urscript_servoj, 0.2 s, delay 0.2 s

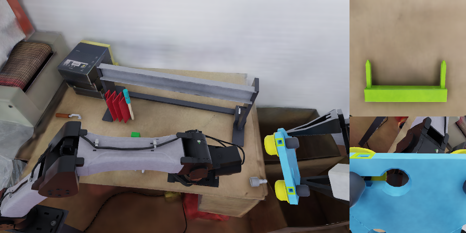R joints 20 62 88 -85 -47 -101, 134 -216 346, 7 81 -58, 69 38 62, 81. L joints -72 138 123 -69 -14 -75, 194 -53 40, 26 0 -97, 6 -100 1, 91. Camera -49 -39 673, 57 10 -81, 17 -99 0
servoj([0.3449, 1.0829, 1.5366, -1.4866, -0.8226, -1.7639]) # right
rq_move(31) # right
servoj([-1.2498, 2.4101, 2.1386, -1.2068, -0.2441, -1.3103]) # left
rq_move(2) # left

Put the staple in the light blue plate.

servoj([0.3462, 1.0721, 1.5344, -1.4827, -0.8246, -1.7635]) # right
rq_move(71) # right
servoj([-1.2429, 2.4262, 2.0721, -1.1261, -0.2522, -1.2972]) # left
rq_move(1) # left
